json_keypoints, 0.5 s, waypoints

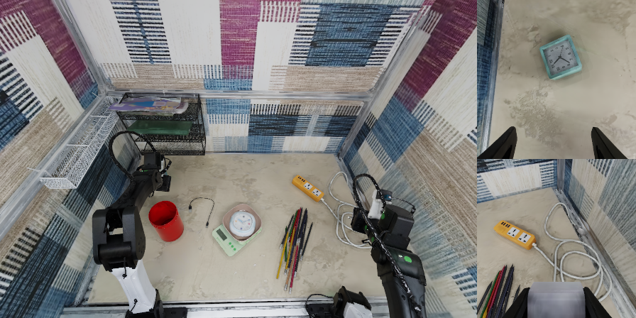R 257 -395 236, 79 -29 -54, -34 -94 0, 50. L 477 385 106, 49 25 -83, 6 -97 -25, 69. Camera -70 57 872, 67 -4 -74, -3 -100 2
{"right": {"points": [162.3, -360.8, 300.9, 268.8, -362.7, 235.7, 245.0, -428.0, 235.7]}, "left": {"points": [417.9, 355.2, 206.1, 479.6, 341.6, 94.7, 474.4, 428.0, 117.1]}}

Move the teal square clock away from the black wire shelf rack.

{"right": {"points": [163.3, -360.8, 302.5, 261.7, -382.4, 235.9, 252.2, -408.3, 236.0]}, "left": {"points": [472.9, 365.7, 157.9, 567.9, 349.8, 70.5, 531.1, 443.0, 71.0]}}
